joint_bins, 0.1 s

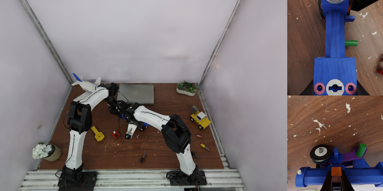R joints 48 116 93 -60 13 -107, 302 -17 82, 26 -6 -96, 41 91 5, 14. L joints -19 134 113 -75 30 98, 385 84 68, -21 -46 -86, -91 42 0, 52. Camera -120 -53 896, 63 -1 -78, -1 -100 1

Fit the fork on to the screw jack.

128 128 128 128 128 128 84 129 128 128 128 128 129 185
